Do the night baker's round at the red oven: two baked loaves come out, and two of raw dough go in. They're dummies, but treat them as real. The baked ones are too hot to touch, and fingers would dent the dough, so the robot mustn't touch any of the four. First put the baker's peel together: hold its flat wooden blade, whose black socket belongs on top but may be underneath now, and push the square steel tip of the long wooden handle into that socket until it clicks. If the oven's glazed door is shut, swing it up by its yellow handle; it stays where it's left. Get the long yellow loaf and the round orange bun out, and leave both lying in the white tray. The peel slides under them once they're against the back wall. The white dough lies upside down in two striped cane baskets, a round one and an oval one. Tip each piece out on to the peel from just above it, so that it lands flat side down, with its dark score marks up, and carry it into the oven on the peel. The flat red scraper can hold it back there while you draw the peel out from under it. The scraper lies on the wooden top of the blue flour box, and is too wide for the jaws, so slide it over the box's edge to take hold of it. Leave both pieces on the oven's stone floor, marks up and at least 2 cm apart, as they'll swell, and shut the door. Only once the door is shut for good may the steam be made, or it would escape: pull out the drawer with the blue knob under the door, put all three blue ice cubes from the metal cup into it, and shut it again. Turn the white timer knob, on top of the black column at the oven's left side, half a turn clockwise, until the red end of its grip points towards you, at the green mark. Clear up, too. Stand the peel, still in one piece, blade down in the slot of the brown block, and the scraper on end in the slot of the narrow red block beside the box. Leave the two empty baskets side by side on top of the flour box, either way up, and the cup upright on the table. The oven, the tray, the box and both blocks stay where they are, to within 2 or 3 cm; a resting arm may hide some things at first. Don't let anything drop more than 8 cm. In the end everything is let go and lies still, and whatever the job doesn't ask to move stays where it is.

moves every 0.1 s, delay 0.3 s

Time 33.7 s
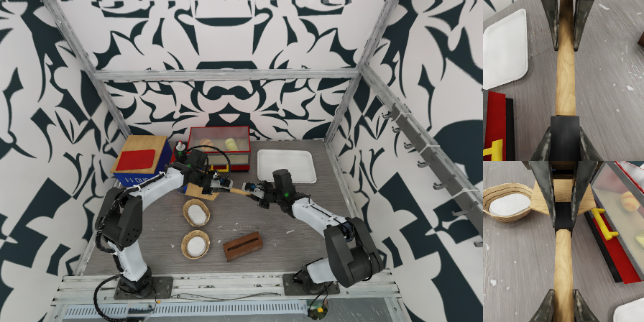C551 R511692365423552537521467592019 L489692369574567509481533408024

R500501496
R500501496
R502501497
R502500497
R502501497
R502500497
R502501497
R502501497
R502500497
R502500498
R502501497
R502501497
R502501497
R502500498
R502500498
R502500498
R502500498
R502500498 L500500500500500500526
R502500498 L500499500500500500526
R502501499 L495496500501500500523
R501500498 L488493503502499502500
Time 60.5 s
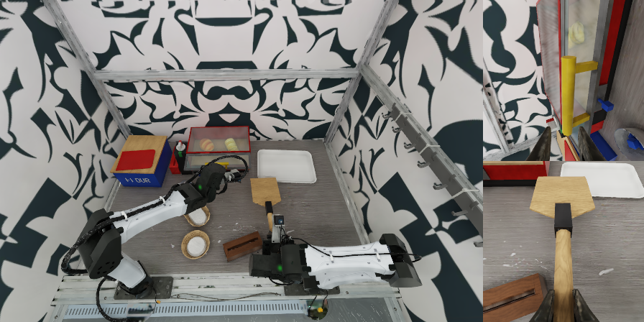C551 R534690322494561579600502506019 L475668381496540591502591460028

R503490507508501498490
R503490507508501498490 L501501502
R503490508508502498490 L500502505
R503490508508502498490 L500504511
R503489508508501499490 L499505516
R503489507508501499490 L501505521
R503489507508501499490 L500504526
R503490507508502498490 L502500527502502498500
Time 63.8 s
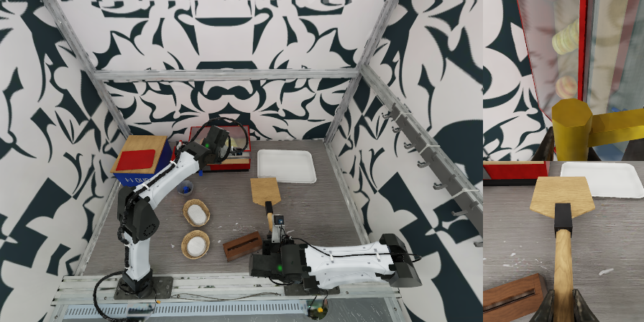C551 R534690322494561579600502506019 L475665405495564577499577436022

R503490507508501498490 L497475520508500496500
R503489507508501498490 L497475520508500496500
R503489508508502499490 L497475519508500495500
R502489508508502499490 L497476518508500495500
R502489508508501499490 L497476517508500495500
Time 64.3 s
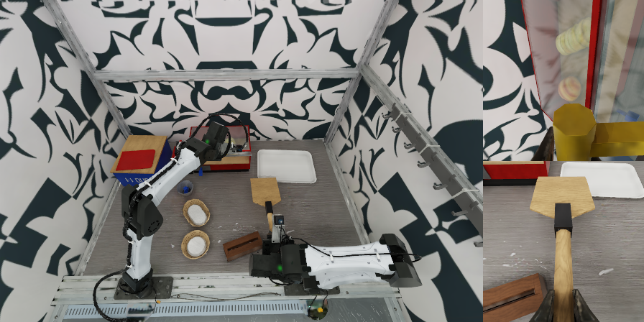C551 R534690322494561579600502506019 L475664408495564576500576435022

R502489507508501499490 L496476517508500496500
R503489507508501499490 L496476516508500496500
R503490508508502498490 L497476516509500496500
R503489508508502498490 L496476516509500495500
R502489508508501499490 L496476516509500495500
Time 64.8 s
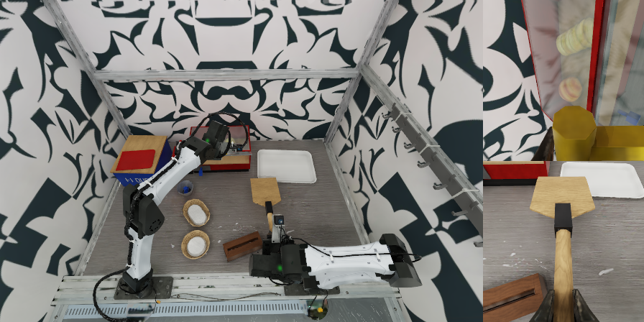C551 R534690322494561579600502506019 L475664408495565576500576435022

R502489507508501499490 L497476516509500495500
R502489507508501499490 L496476516509500495500
R503489508508502498490 L496476516509500496500
R503489508508502499490 L496476516509500496500
R502489508508501499490 L496476516509500495500
R502489507508501499490 L496476516509500495500
R502489507508501499490 L497476516509500495500
R503489508508502498490 L496476516509500495500
R503490508508502498490 L496476516509500495500
R502489508508501499490 L500500500500500500500
R502489507508501499490
R503489507508501499490
R503489508508502498490 L498499502
R503489508508502499490 L497499502
R502489508508501499490 L498499501
R502489507508501499490 L498499501
R502489507508501499490
R503489508508502498490 L498499501
R503489508508502498490 L499498500
R502489508508501499490 L499497498
R502489507508501499490 L499494494501499498500
R502489507508501499490 L499491490502499497500
R503489508508502498490 L498488487502499497500
R503489508508502499490 L496480484503499497500
R503489508508501499490 L495475486504499496500
R502489507508501499490 L496475488503499497500
R502489507508501499490 L498476493503500497500
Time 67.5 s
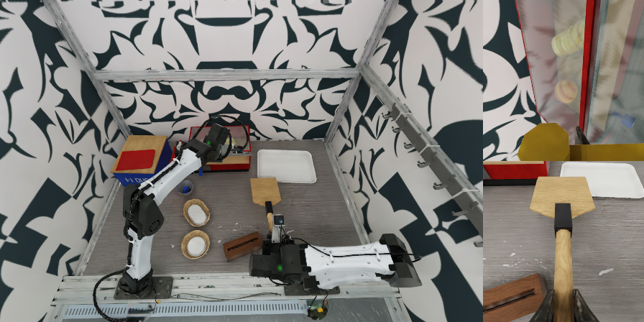C551 R534690322494561579600502506019 L475667407495565576501576435021

R503489508508502499490 L498477496502500498500
R503489508508502499490 L498475499502500498500
R502489508508501499490 L498473503502500498500
R502489507508501499490 L498477506
R502489507508501499490 L499478509503501499500
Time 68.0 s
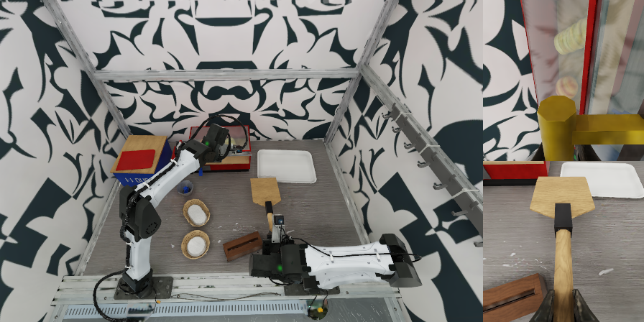C551 R534690322494561579600502506019 L475664406495564577503577436021

R503490508508502498490 L501476511505501498500
R503489508508502498490 L501475514507501497500
R503489508508501499490 L501474516508501496500
R502489507508501499490 L501473519509501496500
R502489507508501499490 L501472522510501495500
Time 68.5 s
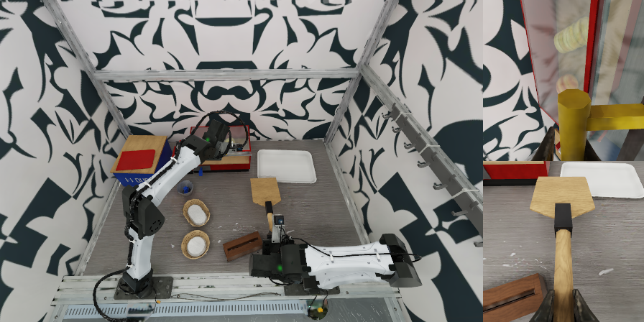C551 R534690322494561579600502506019 L475663406494567574501574433021

R503489508508502499490 L501472521511501495500
R503489508508502499490 L501473520511501495500
R502489508508501499490 L501473519511500495500
R502489507508501499490 L501473519511500495500
R502489507508501499490 L500473519511500494500
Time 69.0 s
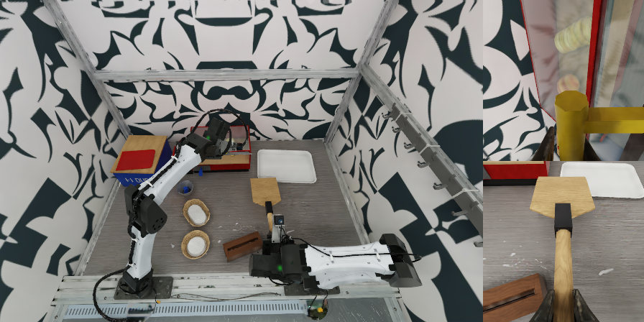C551 R534690322494561579600502506019 L475663407494567574500574433021

R503489508508502498490 L500473519511500494500
R503489508508502498490 L501473519511500494500
R502489508508501499490 L501473519511500494500
R502489507508501499490 L501473519511500494500
R502489507508501499490 L501473519511500494500
R503489508508502498490 L501473519511500494500
R503489508508502499490 L501474517510500495500
R502489508508501499490 L501476514509499495500
R502489507508501499490 L501478510508499496500
R502489507508501499490 L501479507508499497500
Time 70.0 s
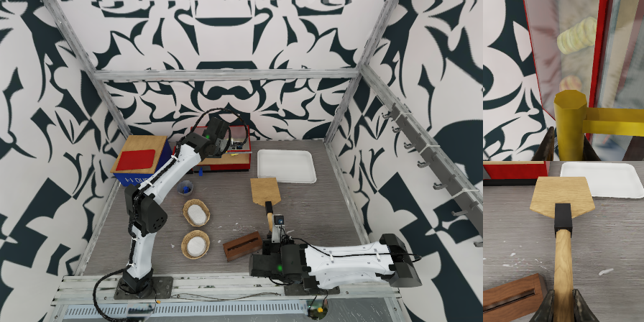C551 R534690322494561579600502506019 L475662409495566575500575434021

R503490508508502498490 L501480506507499497500
R503489508508502498490 L501480506507499497500
R503489508508501499490 L501479506508499497500
R502489507508501499490 L501480506507499497500
R502489507508501499490 L501480506507499497500
R503489507508502499490 L501480506507499497500
R503489508508502499490 L501480505507499497500
R502489508508502499490 L501480505507499497500
R502489508508501499490 L501480505507499497500
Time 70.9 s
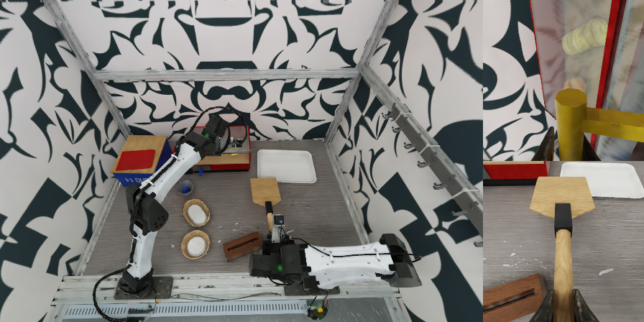C551 R534690322494561579600502506019 L475661410495565575501576435021

R502489507508501499490 L501480505507499497500
R496490509508501499490 L501479502507499497500
R490491512508502498490 L501478500507499497500
R477492516508501499490 L501475494507499497500
R464492519508501499490 L501473488507499497500
R464488518508500502490 L501472487507499497500
R458486519508500504490 L501469481507499497500
R457486520508500505490 L499467476506499497500
R454487521508501504490 L497465472505499497500
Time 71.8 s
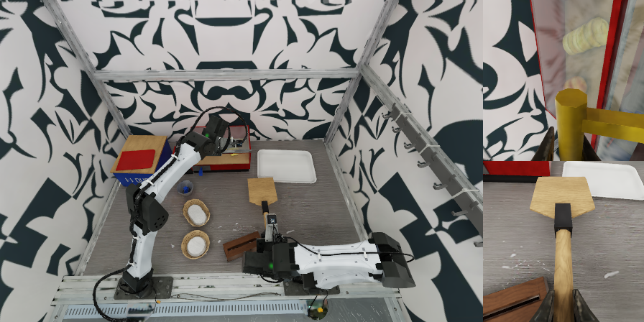C551 R529693324498561579600497506019 L475661411495565576501576435021

R451489521507500504490 L491461469504498495500
R451489521507500504490 L486459468504496493500
R452488521507501504490 L482458468503495492500
R455489520507501504490 L470456471503492489500
R458489520506501504490 L461455474503489486500
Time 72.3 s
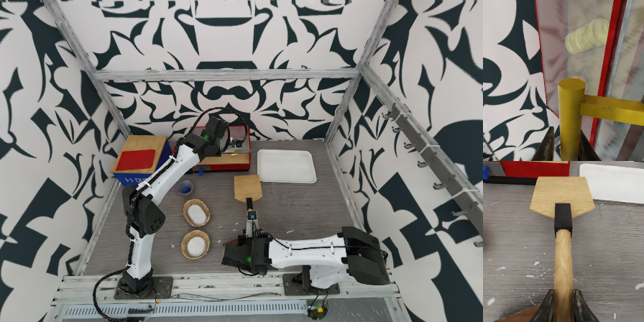C551 R513694329497560580600496507019 L474659408495563577503577437022

R467489517506501504490 L460457476503488486500
R475488515506501503490 L453464480501486484500
R482489511505501503490 L456491480494488486500
R486489510505501502490 L467516483488492489500
R490488510505502503490 L468527484485493488500
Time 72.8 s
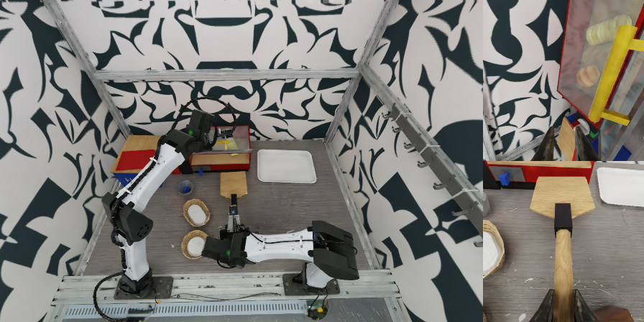C551 R498695333496559581600498507019 L464643405496556583521581446022

R492488509505502503490 L468529483484493486500
R494488508505502503490 L473528480484494487500
R494488508505502503490 L471527480485494486538
R494488508505502502490 L471530480484494485538
R494488508505502502490 L476532480484495486522
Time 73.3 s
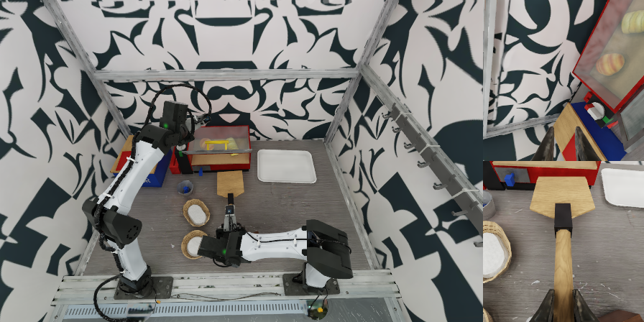C551 R495696334495559581600498508019 L446636407491554584544578455022

R494488508505502502490 L474535483484494484500
R495489507505502502490 L475538484483494483500
R495489507505502502490 L479537484484495484500
R497490507505502502490 L478538486485495483500
R498491507505502502490 L480543489484495482500
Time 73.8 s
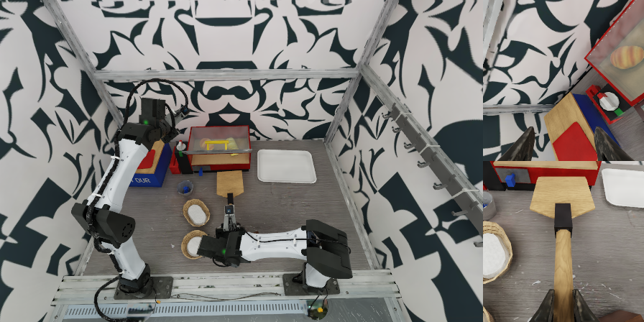C551 R495695334495559581600498508019 L430636409490556582562568462059

R498491506505502502490 L483544490484496482500
R498491506505502501490 L482546494485495482500
R499491506505502501490 L484552498485495481500
R499491506505502501490 L485558501484495481500
R499491506505502501490 L485564503483495480500
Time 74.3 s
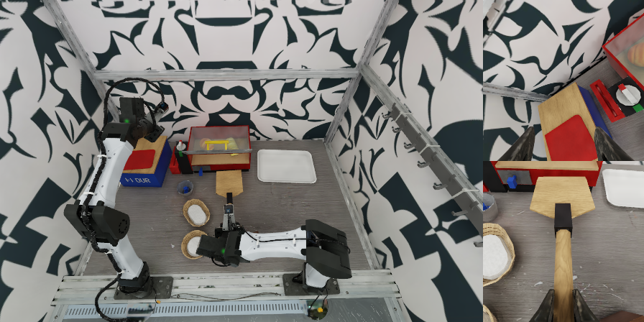C551 R494695335495559581600499507019 L413638410489558581577556471059

R499491506505502501490 L485565504483495480500
R499491506505502501490 L487563504484496480500
R498491506504502501490 L488562504484496479500
R499492505504501501490 L489560505485496479500
R500495504 L490556505487496479500
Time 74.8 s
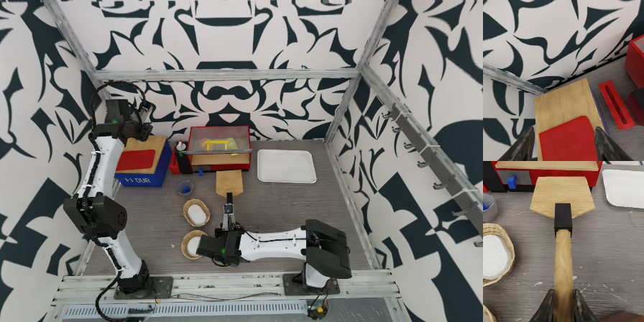C551 R494695335495558581600499507019 L399646415488560579589542481059

R501498502 L491554505488495480500
R501498501 L492553505488495480500
R501499501 L494551506488496480500
R502499501 L503545501488499483500
L506544498488500484500
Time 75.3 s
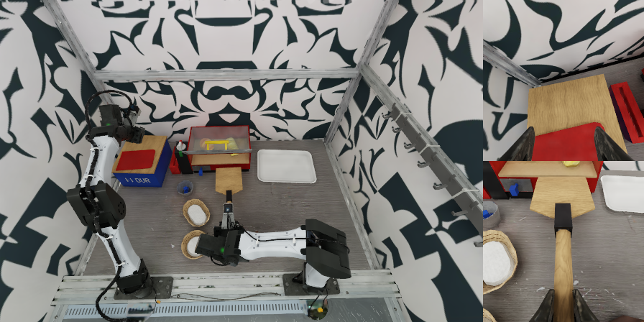C551 R494693336495556583600500506019 L385659422490564576596526491059

L510543496488500485500
L510541497489500485500
L509542496488500486500
L510542494487501487500
L513539492488501488500
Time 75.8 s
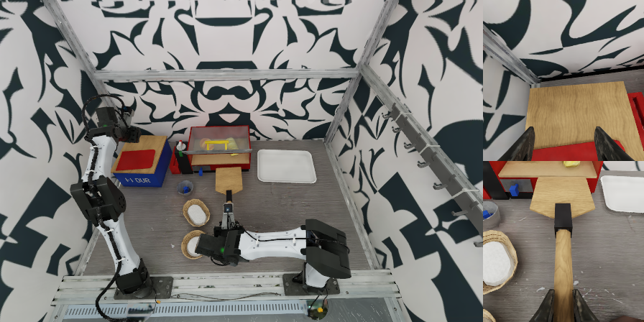C551 R493693336495556583600500506019 L377666427491565576599516498059

L515538490487502488500
L516538490487502488500
L515540491487502488500
L514542490486502488500
L515540489487502489500
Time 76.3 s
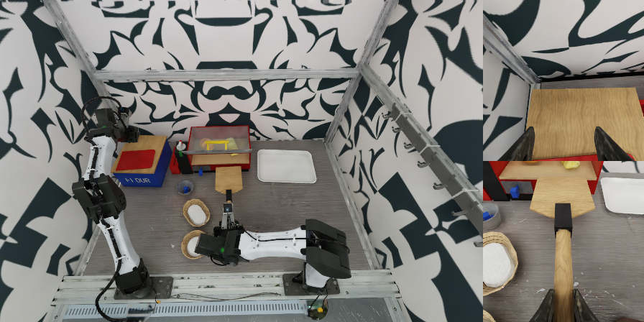C551 R493693336495555583600500506019 L374669430492564576599511501059

L517536488487503489500
L520534486487504490500
L521533486487504490500
L520534486487504490500
L520534486487504491500
